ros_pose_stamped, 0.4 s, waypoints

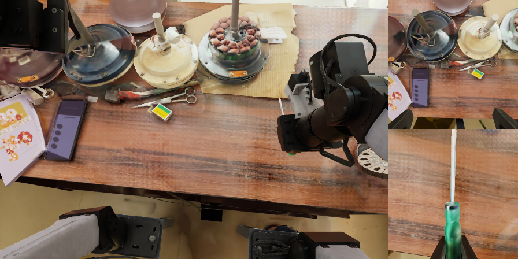R 226 -167 82, 14 5 -99, 15 -99 -3, 16. L 273 247 308, 47 1 -88, 2 -100 0, 92. Camera 59 4 546, 35 8 -93, 10 -99 -4
right_pose: {position: {x: 0.2261, y: -0.1671, z: 0.0816}, orientation: {x: -0.994, y: -0.076, z: -0.074, w: 0.019}}
right_gripper: {position: 0.0158}
left_pose: {position: {x: 0.2729, y: 0.2473, z: 0.3081}, orientation: {x: -0.970, y: -0.010, z: -0.242, w: 0.002}}
left_gripper: {position: 0.0920}

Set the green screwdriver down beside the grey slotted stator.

right_pose: {position: {x: 0.2204, y: -0.2507, z: 0.0611}, orientation: {x: -0.984, y: 0.159, z: -0.083, w: -0.014}}
right_gripper: {position: 0.0000}
left_pose: {position: {x: 0.2729, y: 0.2473, z: 0.3082}, orientation: {x: -0.970, y: -0.010, z: -0.242, w: 0.002}}
